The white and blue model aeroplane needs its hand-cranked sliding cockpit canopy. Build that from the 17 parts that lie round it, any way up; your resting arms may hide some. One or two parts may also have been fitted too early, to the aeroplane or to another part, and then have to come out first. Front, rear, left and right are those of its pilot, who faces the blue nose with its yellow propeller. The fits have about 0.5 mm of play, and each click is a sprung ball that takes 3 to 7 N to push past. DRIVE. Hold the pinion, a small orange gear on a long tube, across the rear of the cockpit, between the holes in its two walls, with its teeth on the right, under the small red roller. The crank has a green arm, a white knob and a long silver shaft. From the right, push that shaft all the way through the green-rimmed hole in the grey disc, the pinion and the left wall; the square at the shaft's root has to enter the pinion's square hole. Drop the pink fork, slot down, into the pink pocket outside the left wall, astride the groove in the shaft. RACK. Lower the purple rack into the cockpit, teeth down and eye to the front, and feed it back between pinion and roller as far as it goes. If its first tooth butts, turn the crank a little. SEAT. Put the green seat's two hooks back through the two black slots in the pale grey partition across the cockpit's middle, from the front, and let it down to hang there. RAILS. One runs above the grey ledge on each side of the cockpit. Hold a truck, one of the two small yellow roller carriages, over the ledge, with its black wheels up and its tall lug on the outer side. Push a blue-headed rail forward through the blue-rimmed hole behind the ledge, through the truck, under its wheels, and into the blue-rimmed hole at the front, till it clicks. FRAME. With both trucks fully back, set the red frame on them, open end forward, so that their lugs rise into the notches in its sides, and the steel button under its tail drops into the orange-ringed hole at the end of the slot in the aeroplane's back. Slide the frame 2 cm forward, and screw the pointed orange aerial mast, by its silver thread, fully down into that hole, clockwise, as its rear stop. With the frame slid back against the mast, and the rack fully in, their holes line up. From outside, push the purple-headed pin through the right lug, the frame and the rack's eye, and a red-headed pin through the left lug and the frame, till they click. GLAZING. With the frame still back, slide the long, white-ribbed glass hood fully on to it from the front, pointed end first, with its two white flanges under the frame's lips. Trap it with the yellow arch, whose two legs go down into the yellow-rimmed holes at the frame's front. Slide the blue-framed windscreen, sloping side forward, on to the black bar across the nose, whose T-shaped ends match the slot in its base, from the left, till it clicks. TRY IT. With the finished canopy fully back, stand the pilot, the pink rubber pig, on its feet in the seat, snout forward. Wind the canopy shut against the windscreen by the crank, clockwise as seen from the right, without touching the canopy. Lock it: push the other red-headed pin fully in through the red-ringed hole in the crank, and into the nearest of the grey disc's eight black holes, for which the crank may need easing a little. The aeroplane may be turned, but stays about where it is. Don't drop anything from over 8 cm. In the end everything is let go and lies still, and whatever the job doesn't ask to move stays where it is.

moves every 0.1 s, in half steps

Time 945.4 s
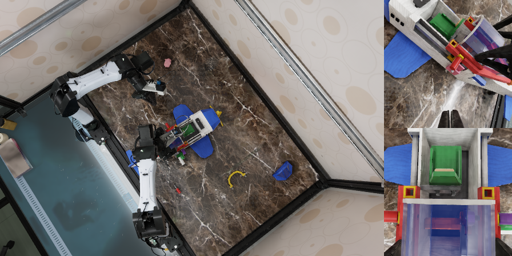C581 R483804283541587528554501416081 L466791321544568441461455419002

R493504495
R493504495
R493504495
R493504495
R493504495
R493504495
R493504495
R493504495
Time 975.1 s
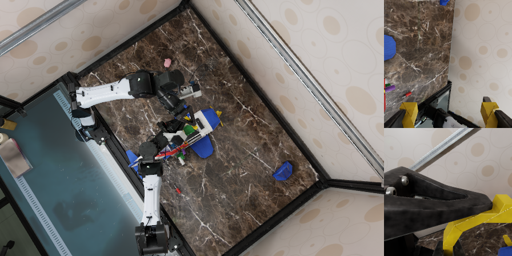C581 R501752300571499570559555441008 L505755295559553439537415462082

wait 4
R500500500500500500514
R500500500500500500514
R500500500500500500512
L501494498
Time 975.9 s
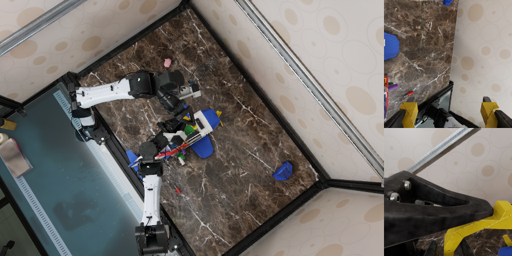C581 R501752300571499570559555441021 L504756295558555440539417461082

L501492498
L504492498
L504494498
L504494498
L503494500
L503496500
L503496500
L503496500
L501496498
L501496498
L503496500
L501496498
L501496498
L503496500
L501496498
L501496498
L501496498
L501496498
L503496500
L503496500
L501496498
L503496500
L501496498
L503496500
L503496500
L501496498
L501496498
R493500493 L503496500
R485500487 L503496500
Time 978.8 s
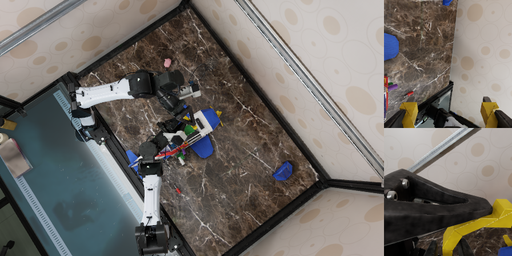C581 R501752300571499570559555441021 L504756295558555440538416461082

R472502470 L501496498
R459508458 L501496498
R452516453 L503496500
R453518452496504499500 L503496500
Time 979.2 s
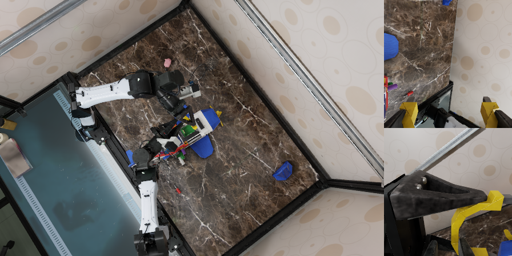C581 R494749294570498571559557443021 L504756295558555440538416461082

R468520459493506500500 L503496500
R479524468491506499500 L503496500
R491524479491504499500 L503496500
R497530488490504497500 L503496500
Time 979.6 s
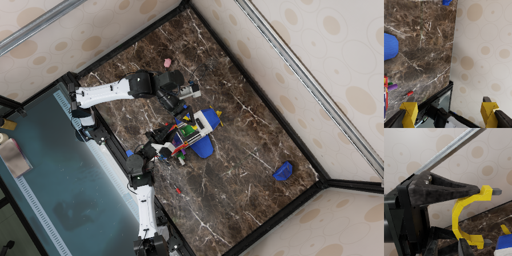C581 R491748290571497570558558443021 L504756295558555440538416461082

R497530493490502497500
R496530495490502497500
R495530497490500497500
R495530497490500497500
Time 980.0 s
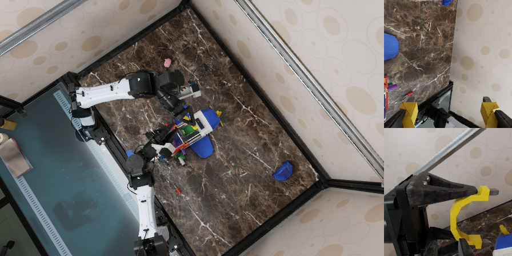C581 R491748290572497569558558443021 L504756295558555440538416461082

R495530497490500497500
R495528497490500497500
R494528498490500497500
R494528498490500497500
R494528498491500496500
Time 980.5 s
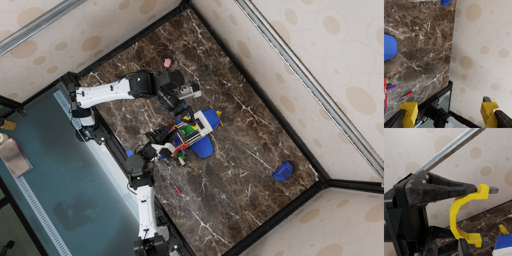C581 R491749290572497569558558443021 L505755295558554439537416461082

R494528498491500496500
R497528498490500497500
R496528499490500497500
R496528499490500497500
R496528499490500497500
R496528499490500497500
R496528499490500497500
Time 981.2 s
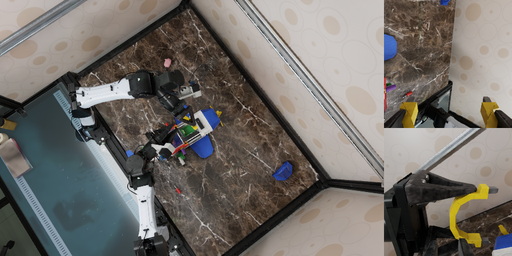C581 R491749290572497569558558442021 L505755295558554439537416461082

R496528499490500497500
R496522499492500497500
R497514500
R499508502
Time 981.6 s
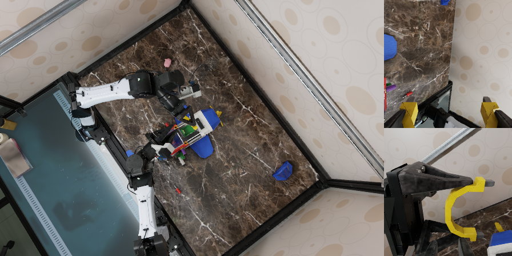C581 R490751289572499569558555441021 L505755295558554439537416461082

R499506502
R499506502
R499506502
R506506485
R513506468
R528502434
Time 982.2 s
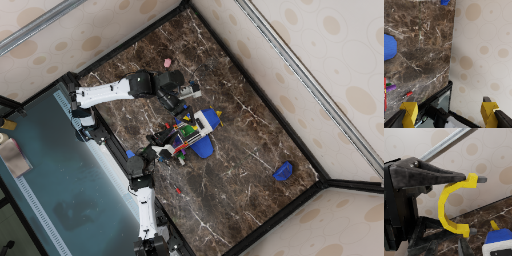C581 R491753286572500569559554439021 L505755295558554439537416461082

R541492409
R566494395497500498500
R587502395486500495500
R610522453463500486505
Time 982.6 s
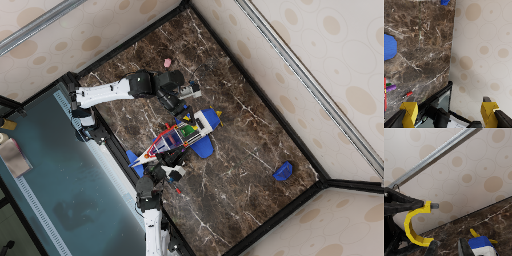C581 R503750268575498566556554438022 L505755295558554439537416461082

R618542511441498480505
R620568556425492481513 L492530497521504512490
R616574571423486487510 L487560493541506525490
R616570558431482493510 L477592491562510537490
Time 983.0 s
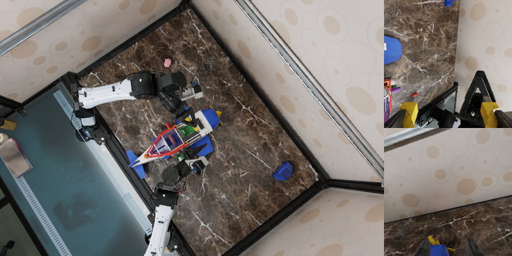C581 R525761271578515561556525421035 L506757294556561443538421453082

R617556542441484497505 L464620492575510549490
R622558526447484502513 L454634502582510557490
R622564516450484504510 L449636513588508559490
R620568500457482509510 L446632520587506557490
